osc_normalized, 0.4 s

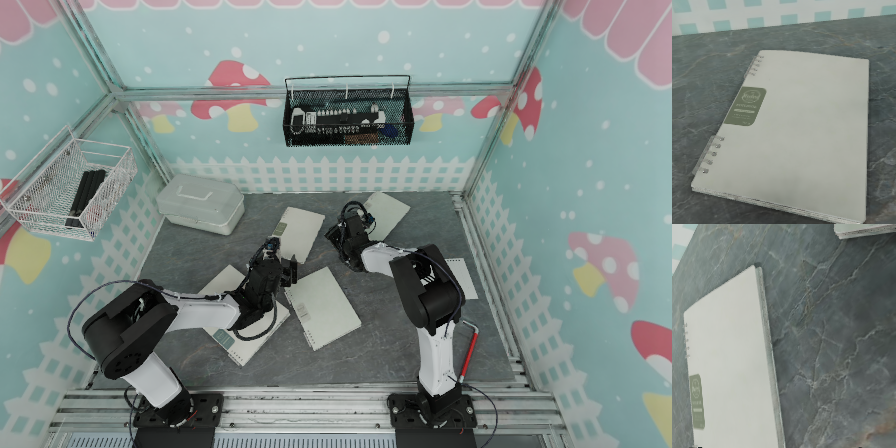R 477 -72 81, 71 34 -62, -35 -59 -73, 60. L 373 95 116, 93 -5 -36, -7 -100 -5, 84. Camera -130 -79 882, 64 1 -77, 0 -100 -1

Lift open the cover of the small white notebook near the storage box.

[0.155, 0.195, -0.250, 0.008, -0.004, 0.129, -0.27, -0.007, 0.001, -0.001, 0.009, -0.003, -0.004, -0.79]
